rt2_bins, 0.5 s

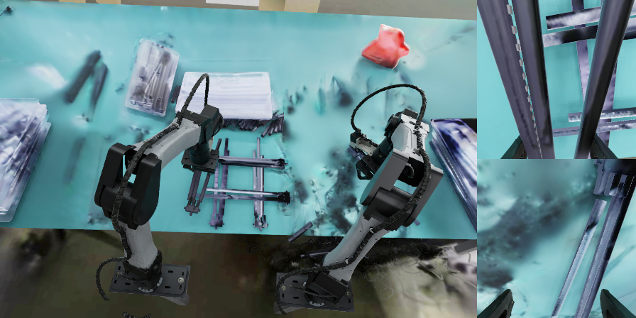R 370 -420 75, 8 -4 -100, 60 -80 8, 79. L 319 121 81, 3 1 -100, -12 -99 -1, 55. Camera -111 -3 869, 52 2 -85, 7 -100 3

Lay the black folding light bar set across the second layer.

0 134 105 124 128 128 110 37 126 107 123 128 127 136 215
